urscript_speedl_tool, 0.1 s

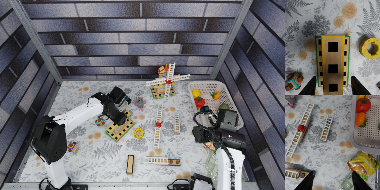R 266 668 337, -10 82 57, 99 0 17, 61. L -130 774 462, 17 97 20, 76 0 -65, 57. Camera 874, 0 77 64, 100 0 0

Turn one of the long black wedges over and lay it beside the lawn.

speedl(in_tool([0.000, 0.000, 0.000, 0.00, 0.00, 0.00]), a=5) # right
rq_move(91) # right
speedl(in_tool([-0.010, 0.006, -0.119, 0.00, -0.03, -0.01]), a=5) # left
rq_move(99) # left
